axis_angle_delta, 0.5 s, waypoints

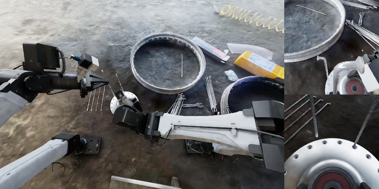R 189 91 84, 65 47 -59, 58 -81 0, 61. L 237 148 214, 26 -82 -50, -95 -32 2, 2. Camera 26 2 565, 41 0 -91, -1 -100 0

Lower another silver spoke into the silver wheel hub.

right position: 0.1 -0.4 -0.9; rotation: -0.86 0.39 -0.31 1.6; gripper: 5.1
left position: -0.2 -0.9 -0.9; rotation: -0.75 -0.66 -0.08 0.7; gripper: 0.0
